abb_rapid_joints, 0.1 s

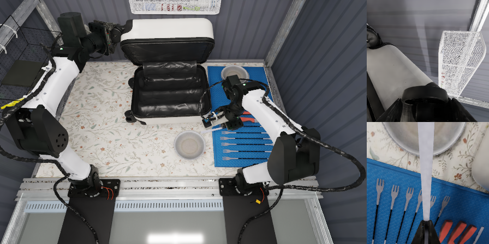R joints 15 78 62 -70 -6 -92, 223 -229 122, 4 11 -99, 96 28 8, 6. L joints -5 95 92 -14 20 -85, 504 207 362, 87 -40 -27, 25 -11 96, 60. Camera -179 -47 827, 52 -1 -86, -1 -100 1
T_ROB_R: MoveAbsJ [15.0,78.2,61.5,-69.5,-5.6,-91.8], vmax, fine, tool0;
T_ROB_R: g_MoveTo 5.9;
T_ROB_L: MoveAbsJ [-4.5,94.9,91.6,-14.0,19.6,-84.6], vmax, fine, tool0;
T_ROB_L: g_MoveTo 60.4;

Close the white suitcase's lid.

T_ROB_R: MoveAbsJ [7.9,80.6,65.7,-71.7,-7.5,-100.6], vmax, fine, tool0;
T_ROB_R: g_MoveTo 0.0;
T_ROB_L: MoveAbsJ [-5.3,87.2,81.1,-13.1,19.3,-85.0], vmax, fine, tool0;
T_ROB_L: g_MoveTo 19.6;
